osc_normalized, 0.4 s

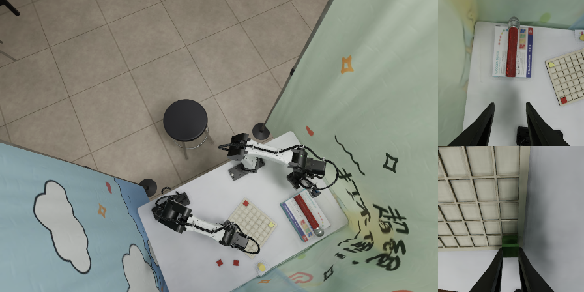R 240 -27 38, 1 2 -100, 38 -93 -1, 24. L 206 378 198, 48 3 -88, 8 -100 1, 50. Camera 133 -10 1358, -22 11 -97, 46 89 0

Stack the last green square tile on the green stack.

[-0.012, 0.003, -0.014, -0.012, 0.007, -0.003, 0.72, 0.000, 0.000, 0.000, 0.000, 0.000, 0.000, -0.06]
